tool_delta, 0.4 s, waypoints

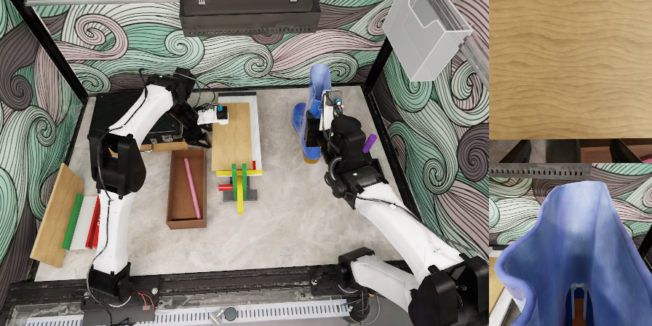R 190 577 502, -8 22 97, 100 -2 8, 50. L -120 747 557, 46 89 -1, 3 -3 -100, 65. Camera 853, 0 85 52, 100 1 0

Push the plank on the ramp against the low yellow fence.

R510500499500504501461 L517500509500499501501
